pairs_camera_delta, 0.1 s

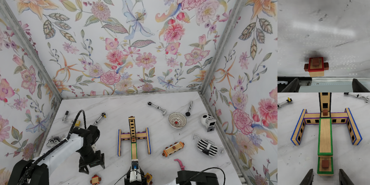R -19 387 737, -6 -32 95, 100 -3 5, 38. L -219 392 739, 18 86 47, 96 -27 12, 80. Camera 866, -2 -70 -72

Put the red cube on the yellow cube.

R: position x=+3 y=+8 z=+1 rotation rx=-3.4 ry=+1.0 rz=-2.1 grip=-1 | L: position x=-8 y=+20 z=-12 rotation rx=-5.8 ry=-1.5 rz=+2.4 grip=+1
